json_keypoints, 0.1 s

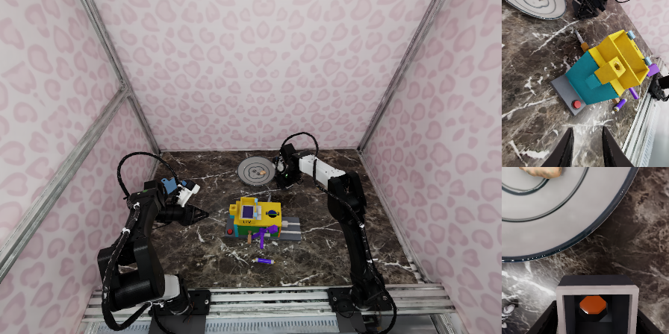R 486 -103 27, 22 14 -96, 52 -85 0, 57. L 252 233 166, 24 -79 -57, -58 -59 56, 29. Camera -140 64 874, 66 -1 -75, -2 -100 0
{"right": {"points": [459.2, -119.9, 142.4, 465.9, -70.1, 26.8, 505.9, -135.9, 26.5]}, "left": {"points": [223.3, 327.2, 234.8, 238.0, 218.4, 180.4, 266.6, 247.4, 152.6]}}

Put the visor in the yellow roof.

{"right": {"points": [459.3, -119.8, 142.5, 467.0, -71.4, 26.9, 505.3, -134.4, 26.6]}, "left": {"points": [223.4, 327.0, 234.7, 237.7, 217.9, 180.6, 267.0, 247.5, 152.2]}}
